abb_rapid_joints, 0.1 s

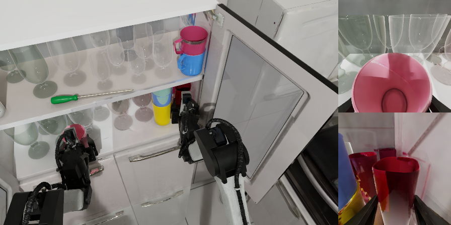R joints 0 133 62 70 15 1, 574 -278 92, 97 -25 -1, -25 -97 -1, 60. L joints -15 121 53 55 -15 -3, 529 141 87, 98 0 -20, 0 -100 -1, 75. Camera -30 -9 866, 58 -20 -79, -33 -94 0
T_ROB_R: MoveAbsJ [0.3,133.1,62.3,70.0,15.1,1.2], vmax, fine, tool0;
T_ROB_R: g_MoveTo 60.4;
T_ROB_L: MoveAbsJ [-15.0,120.9,53.4,55.2,-14.5,-2.8], vmax, fine, tool0;
T_ROB_L: g_MoveTo 74.7;

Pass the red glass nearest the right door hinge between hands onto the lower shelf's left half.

T_ROB_R: MoveAbsJ [0.1,135.6,62.9,69.0,14.5,0.7], vmax, fine, tool0;
T_ROB_R: g_MoveTo 61.5;
T_ROB_L: MoveAbsJ [-14.6,121.5,53.9,55.4,-14.0,-2.5], vmax, fine, tool0;
T_ROB_L: g_MoveTo 67.5;
